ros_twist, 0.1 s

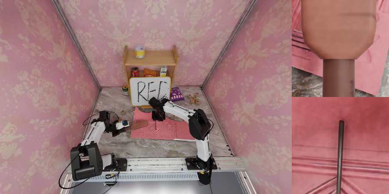R 308 -20 73, 3 10 -99, -6 -99 -10, 34. L 222 234 99, 18 -64 -75, -97 -22 -5, 24. Camera -92 69 894, 62 0 -79, -1 -100 -1

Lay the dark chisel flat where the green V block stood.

right_twist: {linear: {x: -0.022, y: 0.008, z: -0.092}, angular: {x: -0.03, y: 0.15, z: 0.09}}
right_gripper: {position: 0.034}
left_twist: {linear: {x: 0.005, y: 0.004, z: 0.000}, angular: {x: 0.00, y: -0.02, z: 0.03}}
left_gripper: {position: 0.000}
